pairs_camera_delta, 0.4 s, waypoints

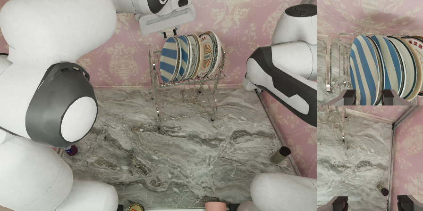R 392 -68 654, 23 53 82, 96 -27 -10, 57. L 43 -275 713, 22 47 85, 96 -24 -12, 30. Camera 871, -1 -64 -77

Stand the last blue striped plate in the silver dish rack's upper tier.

R: position x=+0 y=+0 z=+0 grip=+2 | L: position x=-9 y=+1 z=-76 rotation rx=-1.2 ry=-0.6 rz=+0.2 grip=+31
